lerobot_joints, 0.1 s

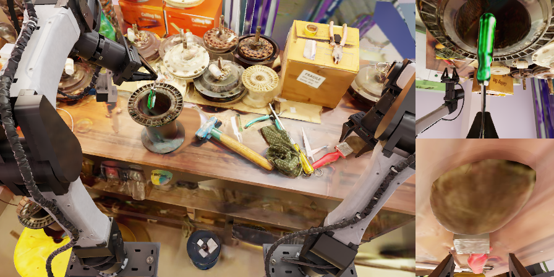R joints -32 125 95 -76 -6 26, 306 -399 34, -17 23 -96, -86 -52 2, 57. L joints 5 99 101 -79 43 -113, 358 144 251, 21 -67 -71, 93 36 -6, 4. Camera -102 11 686, 55 0 -84, 1 -100 1
{"right_j1.pos": -31.6, "right_j2.pos": 124.6, "right_j3.pos": 95.2, "right_j4.pos": -76.1, "right_j5.pos": -6.4, "right_j6.pos": 26.3, "right_grip.pos": 61, "left_j1.pos": 4.6, "left_j2.pos": 99.5, "left_j3.pos": 100.7, "left_j4.pos": -78.6, "left_j5.pos": 43.1, "left_j6.pos": -113.0, "left_grip.pos": 5}

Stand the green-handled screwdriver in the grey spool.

{"right_j1.pos": -31.3, "right_j2.pos": 124.3, "right_j3.pos": 92.0, "right_j4.pos": -70.5, "right_j5.pos": -6.7, "right_j6.pos": 27.1, "right_grip.pos": 62, "left_j1.pos": 5.0, "left_j2.pos": 100.1, "left_j3.pos": 92.6, "left_j4.pos": -70.5, "left_j5.pos": 42.2, "left_j6.pos": -111.3, "left_grip.pos": 0}
